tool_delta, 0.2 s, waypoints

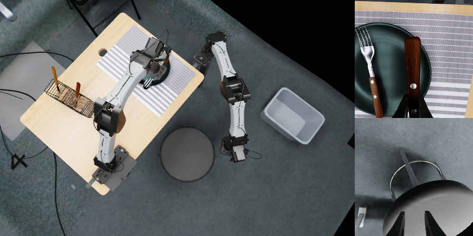R 264 1226 8, -14 97 -18, -27 -21 -94, 28. L -92 974 386, 16 96 22, 79 1 -61, 14. Camera 1712, 0 99 15, 100 0 0

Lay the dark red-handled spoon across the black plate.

R495488518503498496499 L515466530502499490486
